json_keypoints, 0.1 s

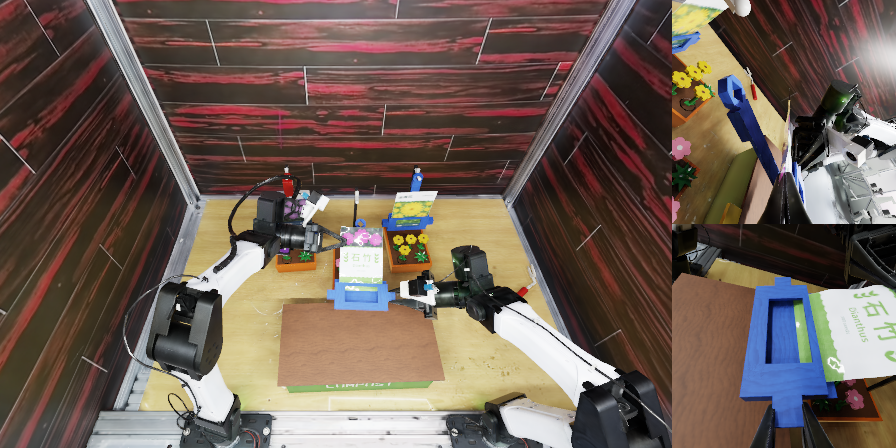R 246 -81 198, 15 91 -40, 95 -2 31, 20. L 359 43 260, -2 -99 -14, -56 -10 82, 3. Camera -116 53 914, 63 0 -78, 0 -100 0
{"right": {"points": [227.8, -190.0, 245.5, 227.2, -80.9, 191.7, 264.9, -81.9, 203.9]}, "left": {"points": [361.6, 162.0, 276.7, 353.0, 41.9, 269.5, 365.8, 44.3, 250.7]}}

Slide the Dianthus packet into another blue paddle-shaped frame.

{"right": {"points": [228.0, -190.0, 245.4, 232.9, -81.1, 193.5, 259.1, -81.7, 202.1]}, "left": {"points": [361.3, 162.0, 276.5, 353.6, 42.2, 268.2, 364.8, 44.2, 251.7]}}
